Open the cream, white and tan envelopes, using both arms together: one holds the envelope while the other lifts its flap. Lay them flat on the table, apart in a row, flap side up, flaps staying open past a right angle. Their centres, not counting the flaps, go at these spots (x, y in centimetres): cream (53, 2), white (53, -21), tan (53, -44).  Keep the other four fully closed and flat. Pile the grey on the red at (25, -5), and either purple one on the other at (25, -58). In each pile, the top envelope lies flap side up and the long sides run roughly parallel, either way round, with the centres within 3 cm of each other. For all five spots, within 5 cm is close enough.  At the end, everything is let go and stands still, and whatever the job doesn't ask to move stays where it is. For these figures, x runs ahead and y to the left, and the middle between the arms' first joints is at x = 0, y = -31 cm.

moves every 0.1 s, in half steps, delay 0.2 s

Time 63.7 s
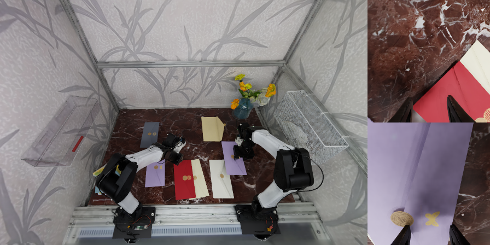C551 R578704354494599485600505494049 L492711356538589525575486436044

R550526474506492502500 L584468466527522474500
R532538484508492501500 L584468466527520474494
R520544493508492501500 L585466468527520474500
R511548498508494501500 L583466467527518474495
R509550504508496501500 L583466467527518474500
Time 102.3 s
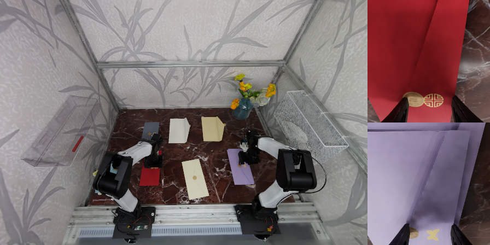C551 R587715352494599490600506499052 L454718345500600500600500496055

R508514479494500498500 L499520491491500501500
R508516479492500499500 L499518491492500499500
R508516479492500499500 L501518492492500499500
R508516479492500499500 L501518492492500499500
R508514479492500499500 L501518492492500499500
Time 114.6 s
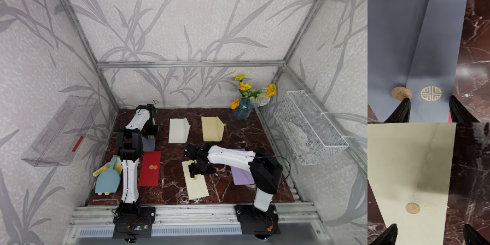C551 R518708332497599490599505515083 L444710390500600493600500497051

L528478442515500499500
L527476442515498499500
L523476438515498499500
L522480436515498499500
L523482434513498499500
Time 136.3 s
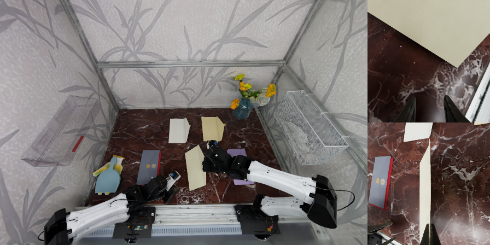C551 R521681338454581536588546511002 L486706315559572537561490421038

R427474558500512523500 L417472505472466513510
R423472563501512526500 L420470502474470512507
R417472567502512529500 L422468502476474512510
R416474569504512529500 L424470503478476513507
R416476569504512529500 L426472504478478513510
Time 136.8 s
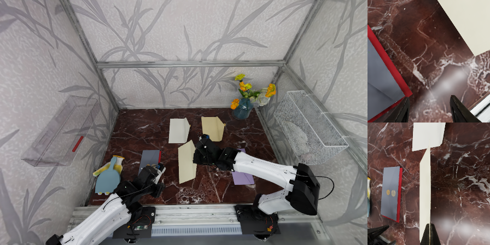C551 R509680347451580535586551504002 L466706317536587535584486447054

R416478569505512527500 L427470506480480514507
R415478571505512527500 L427468511481482512510
R417478571505512527500 L426468515482482514507
R418478569505512527500 L425470518484482515510
R420480570505512527500 L420470519485480518507
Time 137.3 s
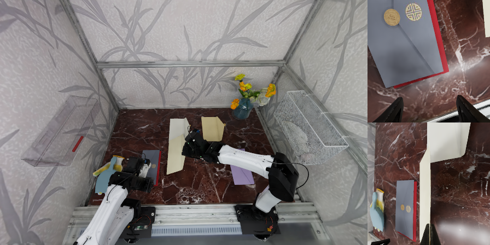C551 R495681357446575538581559499002 L447705317518596521596488474070

R420482570505512527500 L412470522486478520511
R422484571505512527500 L407472525484476524507
R424486571503512527500 L434474522493488519500
R425488572503512527500 L461476519501498513500
R427490573503510525500 L481476516509504510500
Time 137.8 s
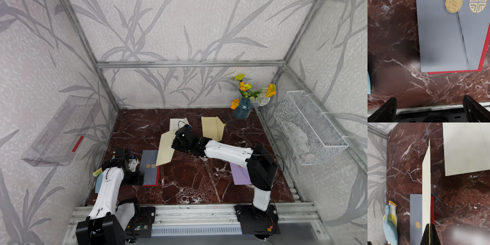C551 R481682368441569542574567495002 L432704318508600504600493496085

R428494571503510525500 L487476517512504509500
R432500571502510522500 L488476519512504507500
R435504569502510522500 L488476519512502507500
R440510569503508520500 L490476520512502507500
R444516569503508520500 L490476520512502507500
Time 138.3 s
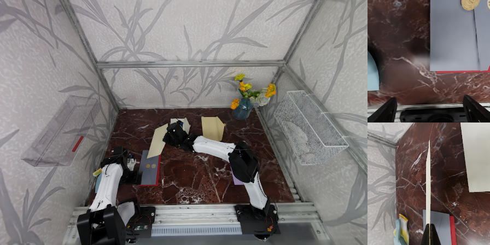C551 R468685380437563546567574492002 L430704318505600501600495497085

R450524569502508518500 L490476520512502507500
R455528568502506516500 L490476520511502504500
R462534565501504513500 L490476520511502504500
R469540563501504513500 L490476520511502504500
R475546559502502511500 L490476520513502505500
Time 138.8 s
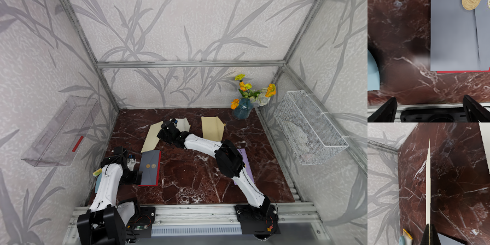C551 R458692391435559548562578490002 L429704318505600501600495497085

R478550558503502510500 L490476520513502505500
R481548555503502510500 L490476520513502505500
R483540549503500508500 L490478520513502505500
R486530542503500508500 L490478520511502504500
R490514532503500508500 L493480519509502504500
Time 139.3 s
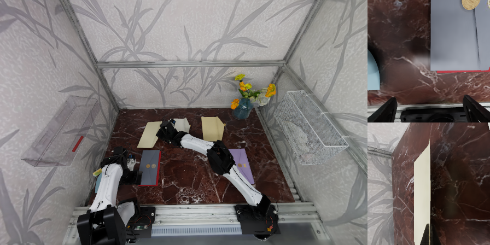C551 R455703400435558549561579488002 L429704318504600501600496497085

R492512527502500505500 L494484517509502505500
R493514525 L494486515507502505500
R495518524 L493486512507502505500
R498526521 L493486512507502503500
R501528520 L495486513507502503500
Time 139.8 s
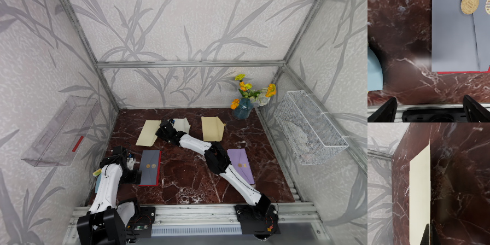C551 R452706405433555550558580489002 L429703319504600503600496497085

R500526522 L495486513507502503500
R500524522 L495486513507502503500
R501520520 L495486513507502503500
R502516516 L495486513507502503500
R504512512 L495486513507502503500
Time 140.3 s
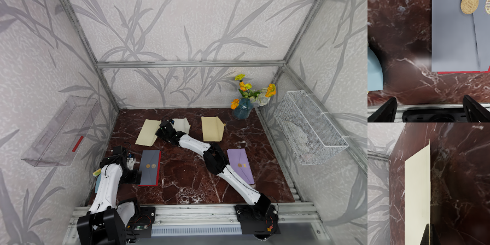C551 R452709407433555550558580489002 L429703319504600503600496496085

R502508511 L495486513507502503500
R502508511 L495488513507500503500
R502506511 L496492509
R502508511 L498496506
R502508511 L497498503
